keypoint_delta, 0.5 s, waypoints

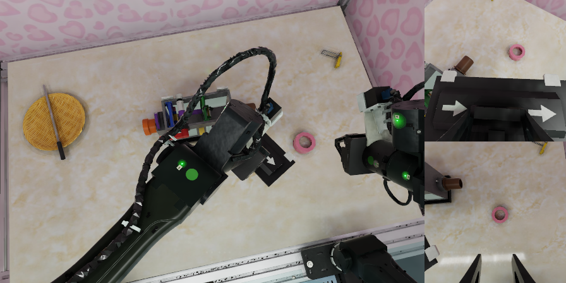R 275 529 149, -11 86 49, 99 7 11, 34. L 84 554 156, 49 78 39, 68 -7 -73, 54. Camera 767, 0 96 28, 100 0 0

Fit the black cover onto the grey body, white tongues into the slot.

R499500502505499504496498503 L477473522454510561441506503
